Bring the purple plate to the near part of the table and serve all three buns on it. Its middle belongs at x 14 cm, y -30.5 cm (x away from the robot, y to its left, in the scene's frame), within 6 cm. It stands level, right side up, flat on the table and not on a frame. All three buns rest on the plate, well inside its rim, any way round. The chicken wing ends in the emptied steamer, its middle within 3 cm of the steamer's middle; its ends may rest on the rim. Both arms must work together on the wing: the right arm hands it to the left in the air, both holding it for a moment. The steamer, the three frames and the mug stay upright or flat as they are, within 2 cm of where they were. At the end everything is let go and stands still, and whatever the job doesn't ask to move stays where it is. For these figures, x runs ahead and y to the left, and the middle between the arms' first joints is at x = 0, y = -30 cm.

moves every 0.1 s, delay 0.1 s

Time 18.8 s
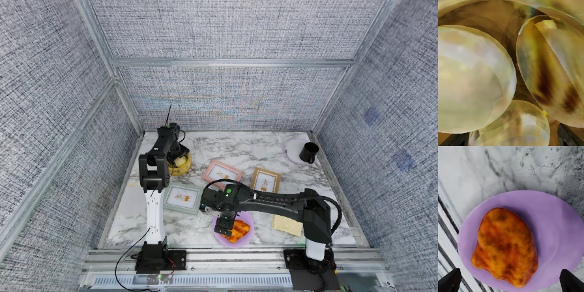C549 R507699313498600502528499596095 L444711402507600505567491573078

R509506496497501495500
R509506496497501495500
R509506496497500495500
R509506496497500495500
R509506496497500495500
R509506496497500495500
R509506496497500495500
R509505497498500495500
R507504498498500496500
R505502499
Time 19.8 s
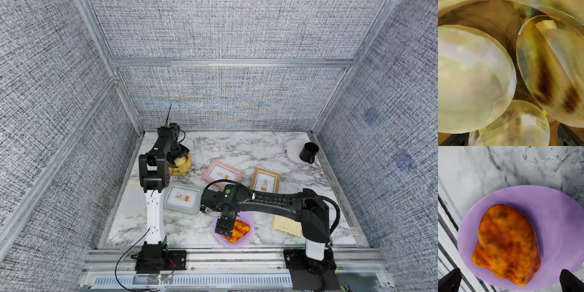C549 R508700312501600500529500596095 L444711402507600505567491573078

R503501500
R502501500
R502501500
R502501501
R501504500
R501507500
R500516499501498499500
R498523499
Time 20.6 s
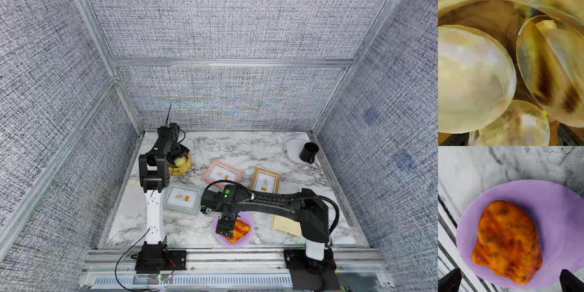C549 R509701312503600499529500596095 L444711402507600505567491573078

R496526500501497501500
R494526501502497502500
R493523503503498502500
R493521504504498502500
R494518508506500501500
